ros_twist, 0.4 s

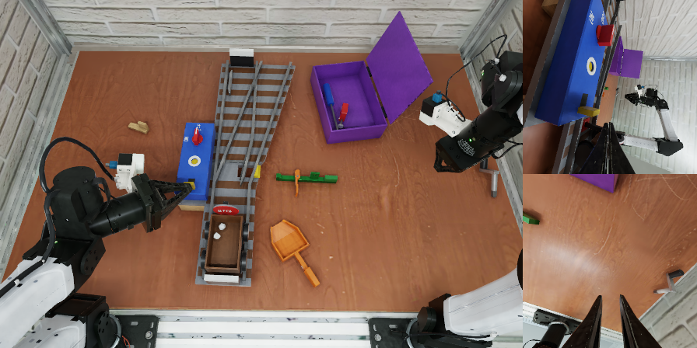R 312 -358 124, 7 4 -100, 47 -88 0, 24. L 250 153 128, 52 -80 -30, 18 -25 95, 0. Camera -6 6 716, 44 0 -90, 1 -100 0

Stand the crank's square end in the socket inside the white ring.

right_twist: {linear: {x: 0.040, y: -0.105, z: -0.012}, angular: {x: -0.02, y: 0.08, z: -0.30}}
right_gripper: {position: 0.030}
left_twist: {linear: {x: 0.000, y: 0.000, z: 0.000}, angular: {x: 0.00, y: 0.00, z: 0.00}}
left_gripper: {position: 0.000}
